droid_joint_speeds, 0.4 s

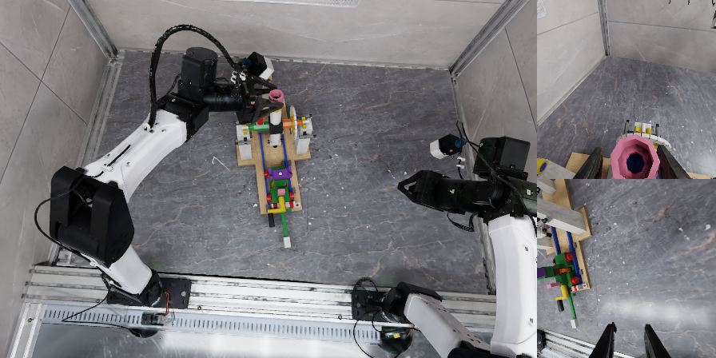R joints -12 68 64 -67 -25 1, 252 -286 198, 37 36 -85, -6 -91 -41, 27. L joints -19 105 81 -5 49 21, 436 23 244, 30 -90 -31, -94 -33 3, 45. Camera 23 20 829, 34 1 -94, 6 -100 1

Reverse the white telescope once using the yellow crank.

[0.00, 0.00, 0.00, 0.00, 0.00, 0.00, 0.71, 0.06, 0.19, 0.22, -0.10, 0.06, -0.55, 0.51]
